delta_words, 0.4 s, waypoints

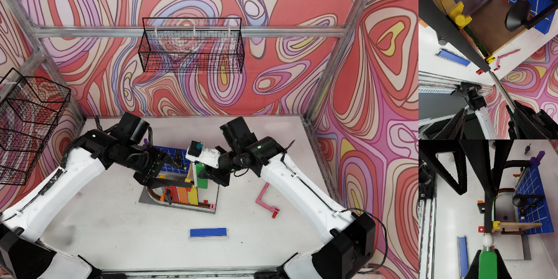R -23 616 375, -71 70 12, 16 -1 99, 10. L -118 613 368, 63 77 6, 49 -46 74, 54. Camera 872, 0 77 64, 100 0 0

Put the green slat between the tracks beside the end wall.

R up 1 close 1 L right 0 close 1
